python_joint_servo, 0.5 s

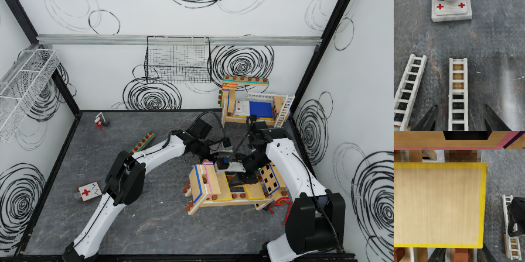R joints 7 87 74 -79 -36 -94, 240 -175 185, -9 58 -81, 98 17 2, 32. L joints -42 144 123 -37 24 33, 400 -154 67, 9 -64 -76, -99 -12 -1, 52. Camera -131 -49 897, 64 -2 -77, -1 -100 1
right.servo_j([0.122, 1.520, 1.296, -1.370, -0.633, -1.638])
right.gripper.move(0.032)
left.servo_j([-0.734, 2.506, 2.144, -0.645, 0.421, 0.572])
left.gripper.move(0.052)

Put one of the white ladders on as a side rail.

right.gripper.move(0.000)
left.servo_j([-0.742, 2.570, 2.135, -0.558, 0.417, 0.553])
left.gripper.move(0.051)
